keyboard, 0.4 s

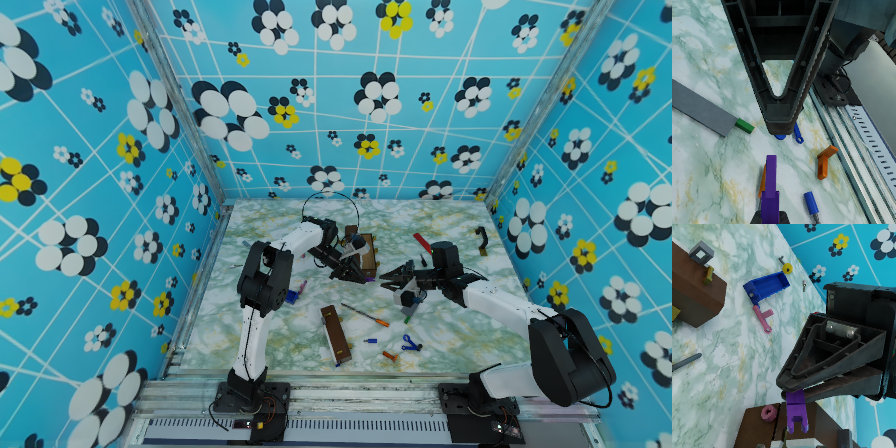R 135 723 388, -93 33 14, -20 -80 56, 22. L 73 741 405, 81 35 -47, -30 -45 -84, 7. Camera 883, -1 77 64, 100 1 0

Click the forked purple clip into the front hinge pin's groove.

R> a1 s1 L> f1 x7
